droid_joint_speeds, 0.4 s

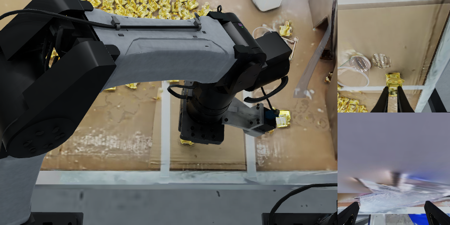R joints -97 93 82 -87 -55 -103, 105 -529 240, 83 -2 -56, -1 -100 4, 94. L joints -61 115 80 -62 -6 33, 178 -33 39, 2 17 -99, -100 8 0, 15. Camera -114 0 721, 43 1 -90, 1 -100 -1

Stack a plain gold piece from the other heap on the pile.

[0.00, 0.00, 0.00, 0.00, 0.00, 0.00, 0.00, 0.00, -0.04, 0.05, -0.04, 0.00, 0.00, 0.63]
